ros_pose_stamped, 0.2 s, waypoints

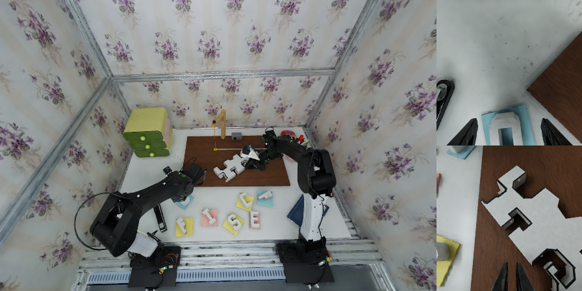R 384 -114 77, -5 71 -70, 99 -6 -12, 7. L 272 236 74, 41 39 -83, 69 -72 0, 67. Camera -124 35 866, 64 0 -77, -2 -100 -2
right_pose: {position: {x: 0.3840, y: -0.1137, z: 0.0765}, orientation: {x: -0.686, y: -0.616, z: -0.239, w: 0.305}}
right_gripper: {position: 0.0074}
left_pose: {position: {x: 0.2715, y: 0.2358, z: 0.0740}, orientation: {x: -0.888, y: -0.355, z: -0.273, w: 0.108}}
left_gripper: {position: 0.0670}

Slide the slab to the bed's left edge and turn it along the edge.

right_pose: {position: {x: 0.3682, y: -0.0896, z: 0.1187}, orientation: {x: -0.700, y: -0.581, z: -0.319, w: 0.268}}
right_gripper: {position: 0.0077}
left_pose: {position: {x: 0.2826, y: 0.2107, z: 0.0804}, orientation: {x: -0.922, y: -0.269, z: -0.266, w: 0.074}}
left_gripper: {position: 0.0682}
